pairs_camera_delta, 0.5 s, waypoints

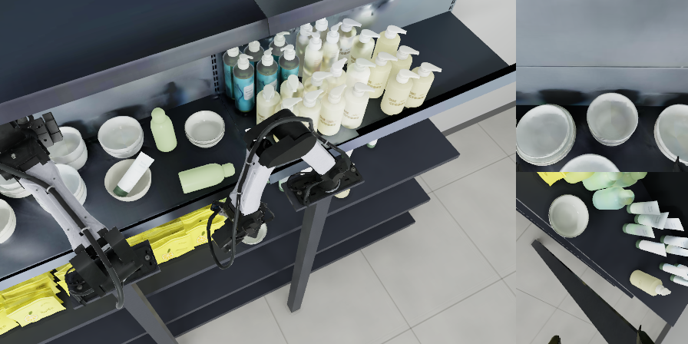R -17 130 1324, 3 3 100, 30 -95 2, 44. L -521 -97 1019, -34 -35 87, 91 -36 21, 92. Camera 1116, 0 -54 -84

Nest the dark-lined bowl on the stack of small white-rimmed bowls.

R: position x=-12 y=+97 z=+175 rotation rx=-1.6 ry=+0.9 rz=-11.6 grip=-1
